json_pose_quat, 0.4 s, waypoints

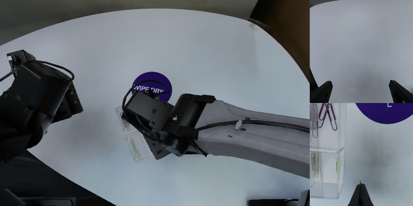R 181 -15 47, 16 6 -99, 49 -87 2, 2. L 254 252 135, 60 22 -77, 34 -94 -1, 92. Camera 60 13 599, 37 0 -93, 0 -100 0
{"right": {"position": [0.181, -0.015, 0.047], "rotation": [0.010, -0.963, -0.254, -0.086], "gripper": 0.002}, "left": {"position": [0.254, 0.252, 0.135], "rotation": [0.063, -0.927, -0.160, -0.333], "gripper": 0.092}}

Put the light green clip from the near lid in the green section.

{"right": {"position": [0.182, 0.006, 0.102], "rotation": [0.051, -0.929, -0.213, -0.297], "gripper": 0.000}, "left": {"position": [0.253, 0.252, 0.135], "rotation": [0.069, -0.926, -0.161, -0.334]}}
